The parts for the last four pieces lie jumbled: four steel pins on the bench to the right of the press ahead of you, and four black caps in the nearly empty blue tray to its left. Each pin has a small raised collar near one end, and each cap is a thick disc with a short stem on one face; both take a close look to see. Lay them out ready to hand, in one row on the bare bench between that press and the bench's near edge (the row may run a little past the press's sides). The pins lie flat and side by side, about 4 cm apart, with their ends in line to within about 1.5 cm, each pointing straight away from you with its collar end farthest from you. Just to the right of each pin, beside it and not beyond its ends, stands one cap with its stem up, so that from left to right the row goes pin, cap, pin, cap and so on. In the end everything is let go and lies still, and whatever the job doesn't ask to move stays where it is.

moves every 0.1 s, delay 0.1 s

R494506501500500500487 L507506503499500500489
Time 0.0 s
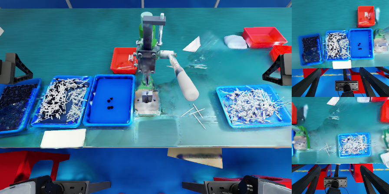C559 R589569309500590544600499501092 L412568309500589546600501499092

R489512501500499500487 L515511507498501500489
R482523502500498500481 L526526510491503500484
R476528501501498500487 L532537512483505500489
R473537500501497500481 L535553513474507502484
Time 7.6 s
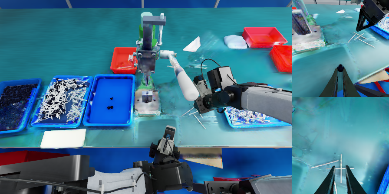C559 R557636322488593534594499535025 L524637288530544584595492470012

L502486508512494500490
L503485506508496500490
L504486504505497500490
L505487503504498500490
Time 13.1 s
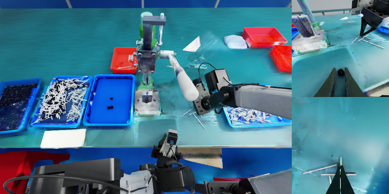C559 R558643322488595529594501535003 L523641290522535591597502475022

R502501499
R502501499
R502501499
R501501498 L503487500501500496500
R502501499 L506475501501500493500
R502501499 L509460501501500489500
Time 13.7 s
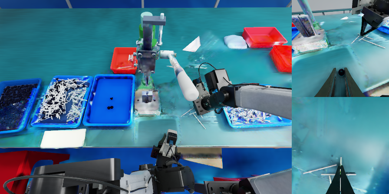C559 R558643322488595529594501535003 L523641290522535591597502475021

R501501498 L512446501502500485500
L498450509502497488500
R501501498 L482463517502494493500
R501501498 L459478529501490498504
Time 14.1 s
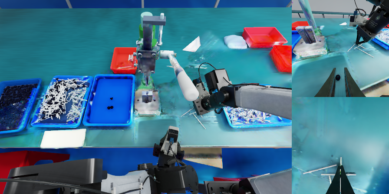C559 R558643322488595529594501535003 L524631290525532591597493476021

R501501498 L444484540501487499500
R501492501503501501498 L438484544498487500507
R500482505506501501498 L440484544495488500505
R499471507509500502498 L443486542490490499507
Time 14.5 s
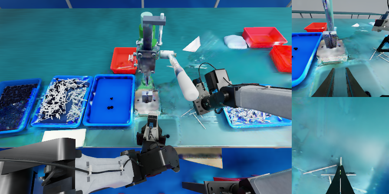C559 R558643323488595530594501535003 L504629303510534593599496491028

R498460510513500503498 L444490541486492499505
R487457501511503503498 L445494540482493497507
R477462489507507502498 L447496539480493496505
R457475471502512502498 L449499539477493494507
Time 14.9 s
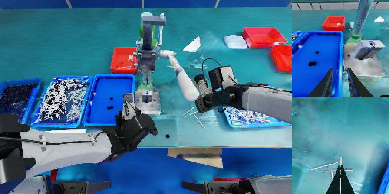C559 R556635323487592537594499534003 L480630317493550586600500507037

R444484461500517503498 L454498541476494493505
R438492457499522503498 L468495540479495489500
R439495460500526504498 L477495537482496488500
R446497470501528505498 L492500526487499490500
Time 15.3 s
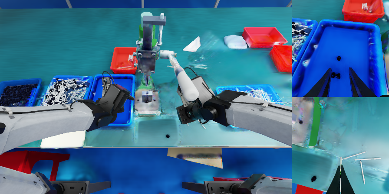C559 R536634308490594534596500529003 L459634328482574565597503522042

R451498480502528505498 L500506517491501493500
R463495494504524505498 L505504509495502495500
R472492501505520506498 L508497508499503496500
R484489506504515505498 L506491509501502497500
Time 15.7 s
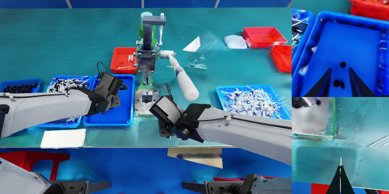C559 R522638298496595532599500511003 L456638331486582556597500524042

R490487508504510504498 L505490510
R491486509504506503498 L504489510
R492486508504503503498 L504490510
R492486508504502502498 L503492507
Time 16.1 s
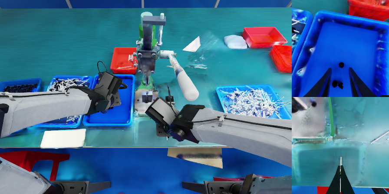C559 R521638297498594533600502502003 L457637332488582556597499523042

R492486507504501502498 L501496504
R493488506504501502498 L500498502
R496492504503501501498
R498495502
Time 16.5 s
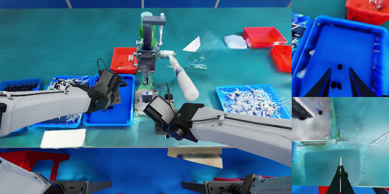C559 R519636299497594535600502501003 L458636333488581557597498523042

R499496501
R499497501
R499497500
R499498500
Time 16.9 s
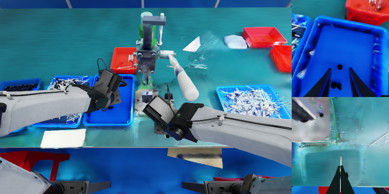C559 R519636299498593536600502500003 L458635334488581557597498522042

R499498500
R499498500
R500498500
R500498500
R500498500
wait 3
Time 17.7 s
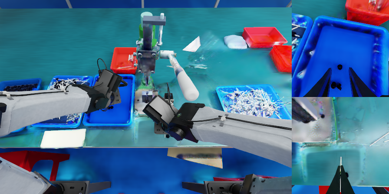C559 R519635299497593537600503500003 L458635334488581557597498522042

hold
R501507499498499499498 L500505502501496500488
R501514499497499497498 L499511503501493500488
R501518498496499497498 L498514503500493501493
R501522498496500496498 L498513502500494501500
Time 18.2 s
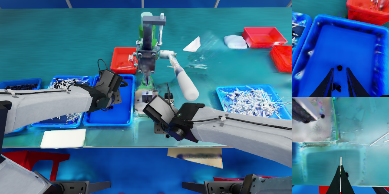C559 R519635299497593536600503500003 L457637334487582556597499525031

R501523498496500496498 L499508502501496501500
R501521499496499497498 L499506503502497501500
R500518499497499498498 L499504503502498501500
R500516499497499498498 L499503502
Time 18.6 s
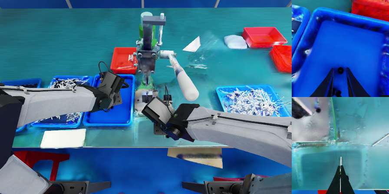C559 R519638299499594535600501500003 L457640334485582555596499527030

R502515498497500497498 L499502501
R502514498497500497498
R502513498497499498498
R501512498497499498498
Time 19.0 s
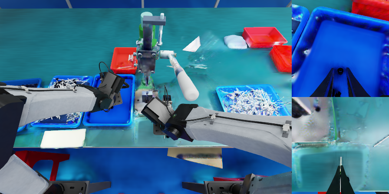C559 R518639299500594535600501500003 L457641335485582555596499528030

R501512498497499498498
R501510498497500498498
R500506499
R500502500 L501501499
